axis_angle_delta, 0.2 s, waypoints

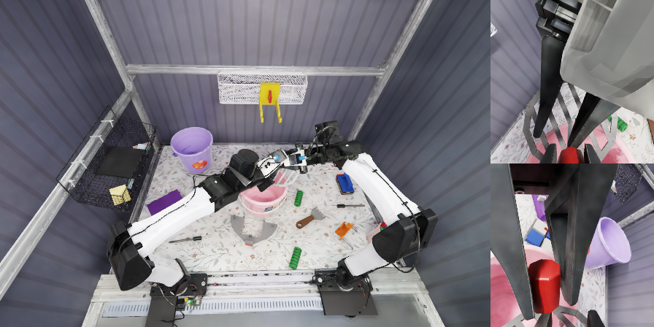R 319 -64 336, 14 89 -42, 77 17 62, 27. L 290 -42 344, 61 -71 -34, -79 -51 -34, 22. Camera -141 71 878, 64 -2 -76, -2 -100 1

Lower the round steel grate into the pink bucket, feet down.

right position: -0.4 -0.1 -1.0; rotation: -0.26 0.96 0.00 2.9; gripper: 2.7
left position: -0.1 -0.1 1.0; rotation: -0.76 -0.58 -0.29 2.0; gripper: 0.0
